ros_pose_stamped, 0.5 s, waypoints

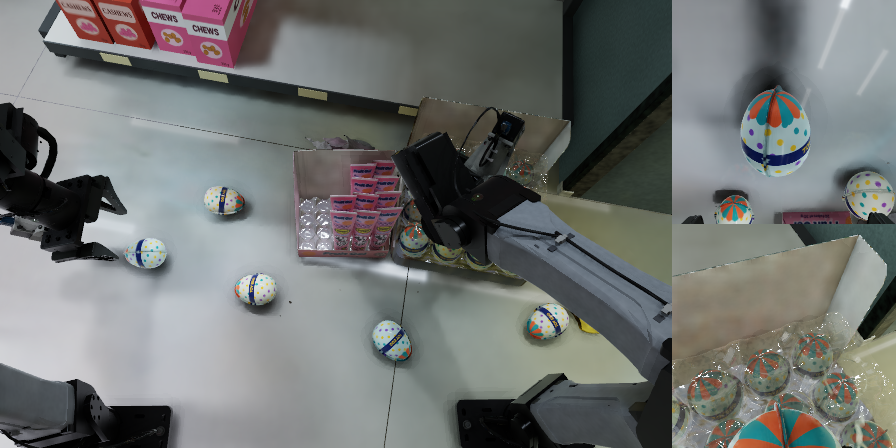R 337 -254 170, 64 -54 -55, -59 -80 10, 49. L 278 304 97, 0 -40 -92, 100 0 1, 74. Camera 0 -4 785, 39 -4 -92, -2 -100 3
right_pose: {position: {x: 0.3374, y: -0.2538, z: 0.1696}, orientation: {x: 0.844, y: -0.251, z: 0.434, w: 0.190}}
right_gripper: {position: 0.0490}
left_pose: {position: {x: 0.2780, y: 0.3044, z: 0.0970}, orientation: {x: 0.693, y: 0.691, z: -0.144, w: 0.147}}
left_gripper: {position: 0.0741}

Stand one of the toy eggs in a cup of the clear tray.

right_pose: {position: {x: 0.3649, y: -0.2899, z: 0.1346}, orientation: {x: 0.764, y: -0.340, z: 0.500, w: 0.225}}
right_gripper: {position: 0.0419}
left_pose: {position: {x: 0.2781, y: 0.3044, z: 0.0971}, orientation: {x: 0.693, y: 0.691, z: -0.144, w: 0.147}}
